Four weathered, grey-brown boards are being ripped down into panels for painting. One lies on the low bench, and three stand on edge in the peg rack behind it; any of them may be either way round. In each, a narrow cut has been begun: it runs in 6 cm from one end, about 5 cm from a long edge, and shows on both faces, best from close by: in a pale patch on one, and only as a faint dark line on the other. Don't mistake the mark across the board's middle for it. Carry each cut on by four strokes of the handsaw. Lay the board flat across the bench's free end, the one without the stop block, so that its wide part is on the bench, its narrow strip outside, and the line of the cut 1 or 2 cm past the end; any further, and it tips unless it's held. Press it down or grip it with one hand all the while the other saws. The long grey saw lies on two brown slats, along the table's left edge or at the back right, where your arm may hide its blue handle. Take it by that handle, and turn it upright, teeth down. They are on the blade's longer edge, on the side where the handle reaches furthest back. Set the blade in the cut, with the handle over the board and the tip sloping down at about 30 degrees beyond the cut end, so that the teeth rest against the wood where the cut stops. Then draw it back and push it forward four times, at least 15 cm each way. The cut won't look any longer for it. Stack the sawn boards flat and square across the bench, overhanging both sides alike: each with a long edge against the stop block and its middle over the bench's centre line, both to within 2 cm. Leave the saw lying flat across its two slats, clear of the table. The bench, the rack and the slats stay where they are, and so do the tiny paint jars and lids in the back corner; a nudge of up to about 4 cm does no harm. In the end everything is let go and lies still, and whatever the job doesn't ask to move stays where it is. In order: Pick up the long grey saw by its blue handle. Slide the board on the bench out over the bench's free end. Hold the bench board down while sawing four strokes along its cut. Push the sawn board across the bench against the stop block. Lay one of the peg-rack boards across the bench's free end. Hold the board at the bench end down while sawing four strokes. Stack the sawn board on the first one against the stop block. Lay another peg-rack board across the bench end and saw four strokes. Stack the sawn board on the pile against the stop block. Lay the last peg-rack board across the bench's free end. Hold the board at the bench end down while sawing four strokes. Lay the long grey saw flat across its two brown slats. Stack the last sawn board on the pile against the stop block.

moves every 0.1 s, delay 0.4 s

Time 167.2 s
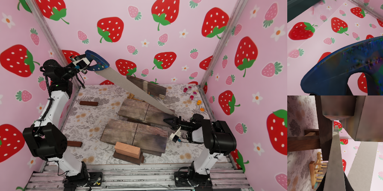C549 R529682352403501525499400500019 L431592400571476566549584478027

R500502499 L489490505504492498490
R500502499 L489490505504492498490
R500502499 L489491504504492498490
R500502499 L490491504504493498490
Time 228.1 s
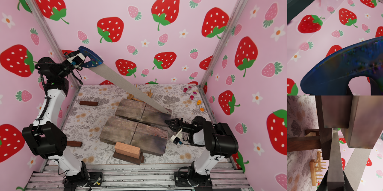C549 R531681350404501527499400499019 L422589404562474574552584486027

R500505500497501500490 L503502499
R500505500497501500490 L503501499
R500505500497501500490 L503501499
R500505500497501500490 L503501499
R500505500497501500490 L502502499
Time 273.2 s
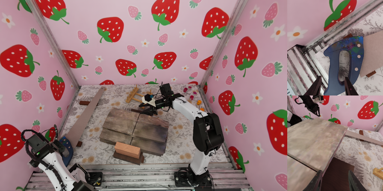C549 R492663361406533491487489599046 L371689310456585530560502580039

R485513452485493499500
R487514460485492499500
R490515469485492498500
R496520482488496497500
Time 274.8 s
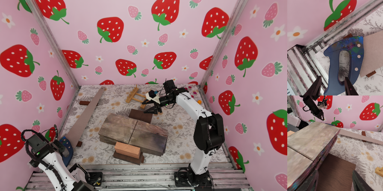C549 R499656361406532486484496599063 L371689310456585530560502580039

R528500500496498500508
R514504494495497500500
R504508489493497500500
R500508493493497499500
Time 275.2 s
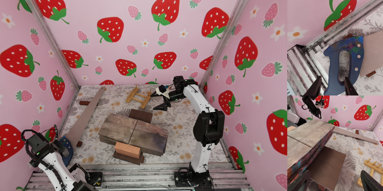C549 R512651367406533490486491599092 L371689310456585530560502580039

R499508496494498499500
R499508497493499499500
R499508496493499499500
R500505495494499499500
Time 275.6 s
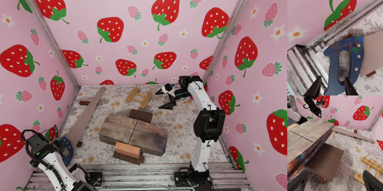C549 R518649368406533490486489598096 L371689310456585530560502580039

R500503495494500499500
R500501494494500499500
R500499493494500499500
R500499493495500499500
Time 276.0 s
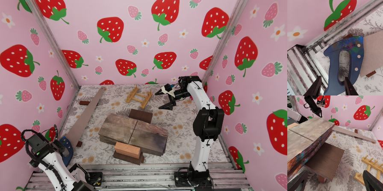C549 R518651368406533489485489598096 L371689310456585530560502580039

R501499494495500499500
R501499494495500499500
R501499494495500499500
R501499494495500499500
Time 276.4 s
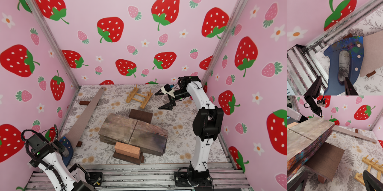C549 R518651368406533489484490598096 L371689310456585530560502580039

R501499494495500499500
R501499494495500499500
R501499494495500499500
R501499494495500500500
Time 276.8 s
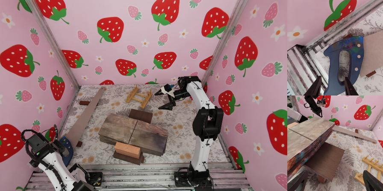C549 R518651368406533488484490598096 L371689310456585530560502580039

R501499494495500500500
R501499494495500500500
R501499494495500500500
R501499494495500500500
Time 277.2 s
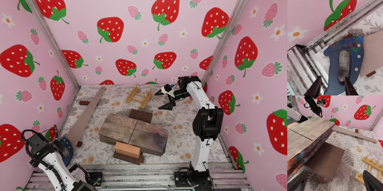C549 R518651368406533488484490598096 L371689310456585530560502580039

R501499494495500500500
R501499494495500500500
R501499494495500500500
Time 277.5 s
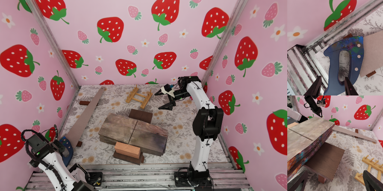C549 R518651368406533488484490598096 L371689310456585530560502580039

done
